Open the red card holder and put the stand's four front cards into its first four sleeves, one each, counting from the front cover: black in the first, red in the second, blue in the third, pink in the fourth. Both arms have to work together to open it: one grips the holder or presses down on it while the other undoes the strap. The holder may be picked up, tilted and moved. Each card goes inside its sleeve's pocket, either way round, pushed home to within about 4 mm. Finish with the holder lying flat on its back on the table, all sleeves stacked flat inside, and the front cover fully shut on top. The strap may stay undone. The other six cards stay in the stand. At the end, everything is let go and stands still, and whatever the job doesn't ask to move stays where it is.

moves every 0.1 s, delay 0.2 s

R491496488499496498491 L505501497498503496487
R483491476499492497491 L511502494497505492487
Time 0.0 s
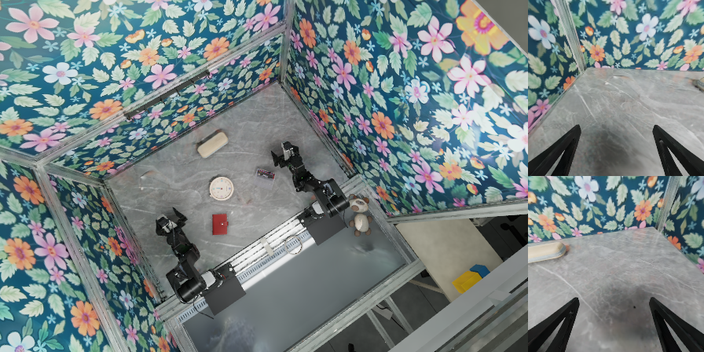C578 R521828354454541578588510546095 L380824272438527573577504564095

R476486467499489496495 L516502491495507488493
R483488474500492496500 L515503493496506489500
R486496473498492493491 L517510492494507487487
R485501471497492492491 L518516491493508485487
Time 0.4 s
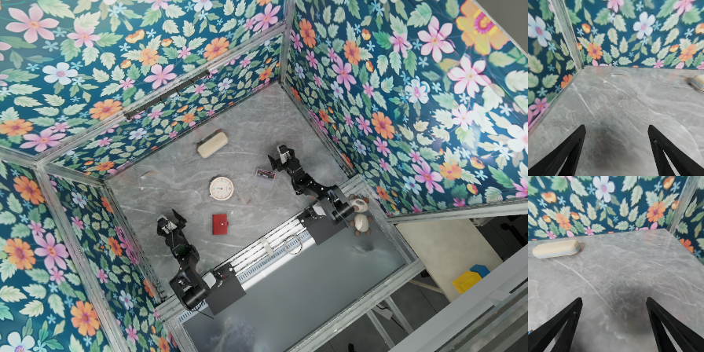C578 R515824346447541574583510555087 L382822271441531575579501561083

R479496465498489492495 L520513490493509483492
R484493475499492494500 L516508493495507486500
R484493476499493494490 L517507494495508486487
R481492476500492494490 L517506495494508486487
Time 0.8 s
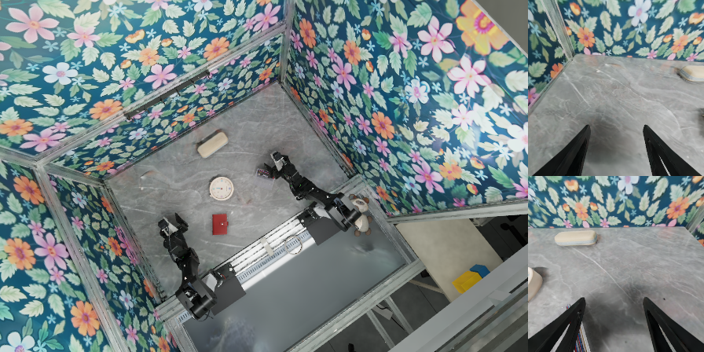C578 R509824335441547565576507564079 L387824268451542576583495556070

R475489469500490494494 L518502494495509485493
R481487478501493496500 L515499496497508488500
R482488479501493496491 L516500495496508487487
R481490477501493496491 L519502494495509486487
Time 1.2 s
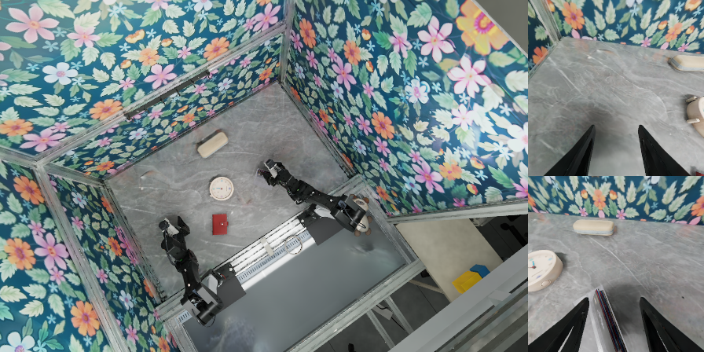C578 R503824325437553557568504573069 L391826265462551577585487551057

R475490470500490496495 L520500493495510486493
R480489478500493497500 L517498495496509489500
R480491479500494497490 L518500495496509488487
R479495476500493496490 L520501494495510487487
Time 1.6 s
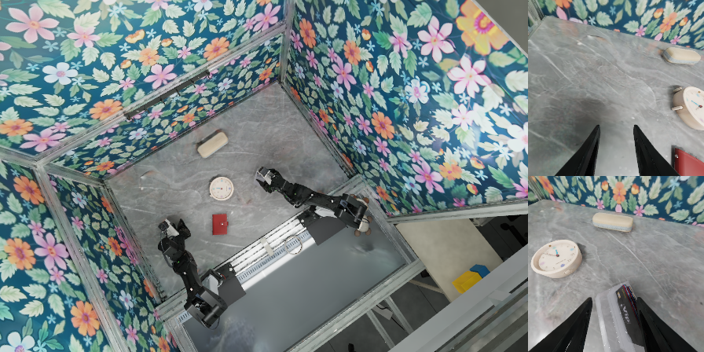C578 R497823315433556548559501581061 L395827263473559576586478547045

R474496468499490495495 L521499492495511486492
R480494478499493497500 L518497494496509489500
R479493478499494498491 L519498494496510489487
R478495476499493497491 L521499493496510488487
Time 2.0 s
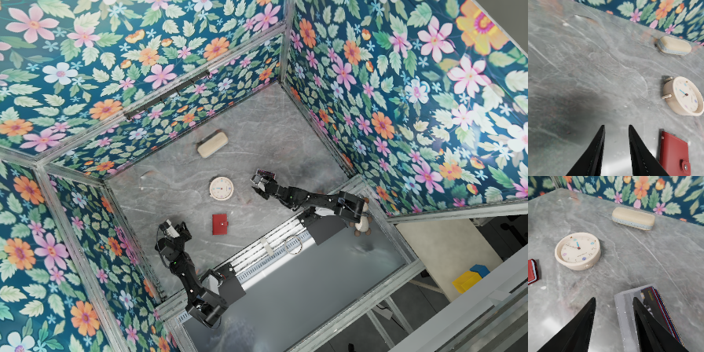C578 R491824305431561539549499587051 L399828261486565575586470542032

R472496468499490496494 L522499491496511486493
R478494476500493498500 L519499493497509488500
R478495477500493498500 L521501492496510486489
R477497475499493497500 L523501492495510485489
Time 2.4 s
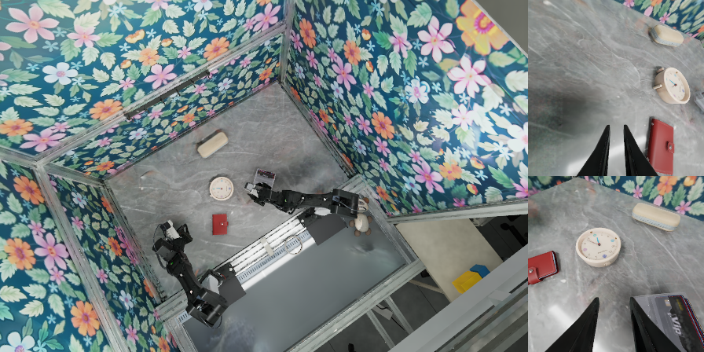C578 R485825296430565531539498592042 L403828259498569572585463538019

R472498469499491496500 L524500491495511484494
R477496476499493498500 L521499492496509487500
R478498475499492498500 L522499491496509486494
R477500473499491497500 L524499490496510485494
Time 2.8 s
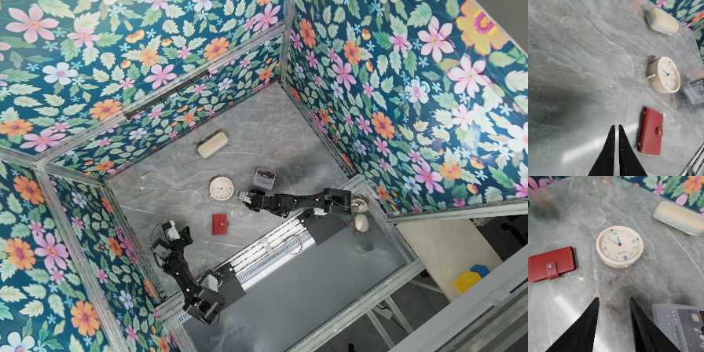C578 R479826287431568523529497596042 L407829257511572568583456534006

R471502465498489496500 L525499490496510483500
R476500471498491497500 L522498491497509485500
R477502471498490497500 L524497490497509485500
R477504469498489497500 L524496490496509484500
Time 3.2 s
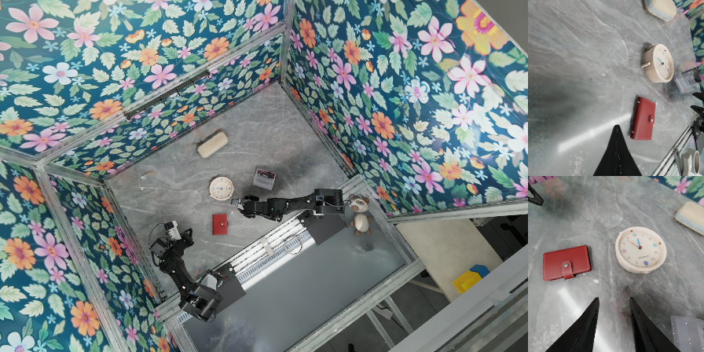C578 R472828279432572516520497598042 L412830254523574563580448530000

R473507463498487496500 L526496489496510482500
R478505470498489497500 L523496491497508484500
R479506470498489497500 L524495489497508484500
R478507470498489497500 L526494489497508483500
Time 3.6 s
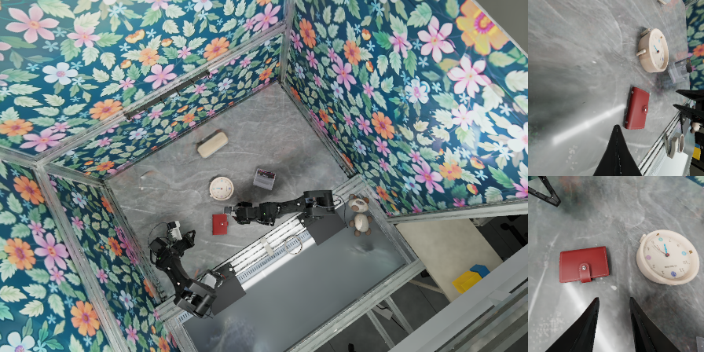C578 R466831270434575508510498600042 L416831252536573558577442527000

R476509466498488496500 L525494489496508482500
R479508469498488496500 L524494490496507483500
R488503480499492498500 L526493488495508481500
R494499489499495499500 L528492488495508480500
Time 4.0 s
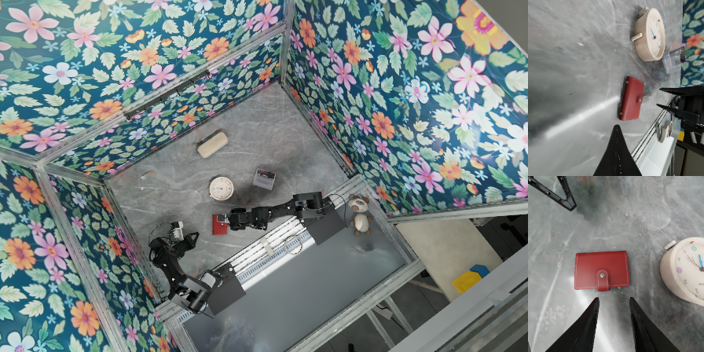C578 R460834262437578501500499600042 L420832249547571552572435524000

R497497494500497500500 L529492488495508479500
R497496495 L525491490496506482500
R496496495 L523490491497505483500
R496496495 L520489492497504484500
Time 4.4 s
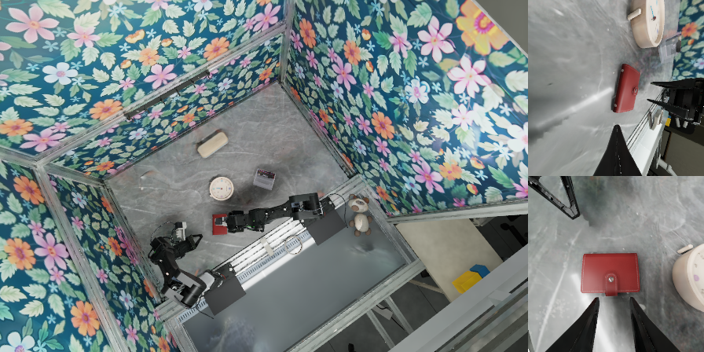C578 R459836259438578498496500600042 L424833247559568544566428522000

R497497496 L521489492496504484500
R498499497 L521489492496504484500
L521488492496504484500
L521488492495504484500
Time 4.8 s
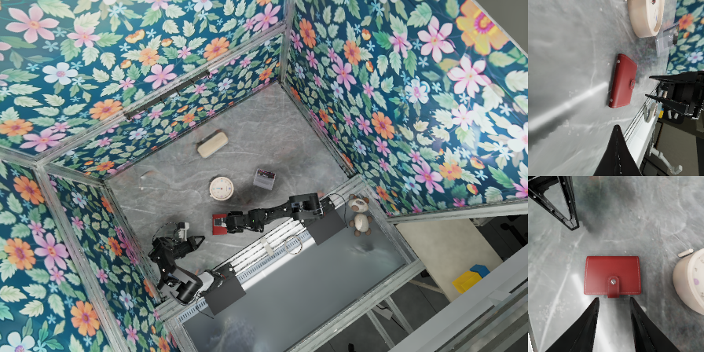C578 R458834259438578497495500600042 L427834245566564540562424521000

L519488493496503485500
L516487495497501487500
L514487496497500489500
L513487497497499489500
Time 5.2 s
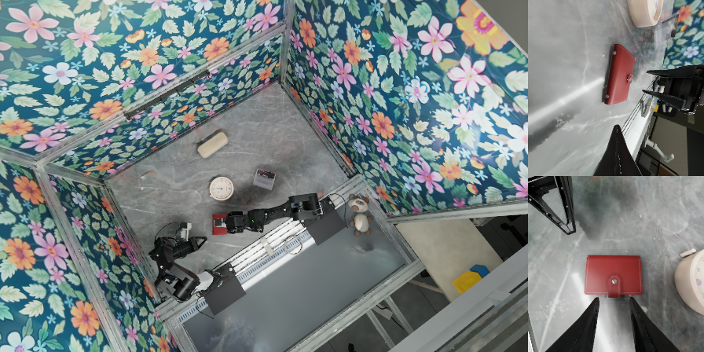C578 R458835258438578497494500600042 L429834244571561536558421520000

L512487497497499490500
L512487497497499490500
L511488497497500490500
L510490497497500492500
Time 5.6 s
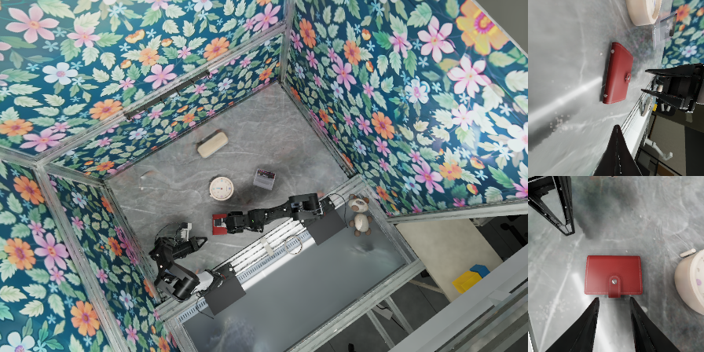C578 R458835258438578497494500600042 L430834244572560536557420520000

L507493496497500494500
L505495497498500496500
L503498497
hold
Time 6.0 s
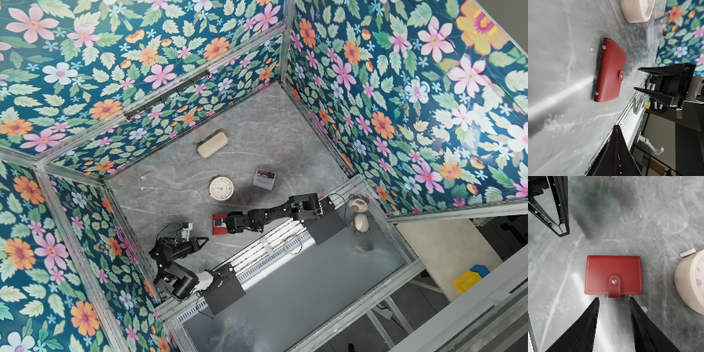C578 R458835258438578497494500600042 L432831243576555535551417521000

hold
hold
hold
R495504500
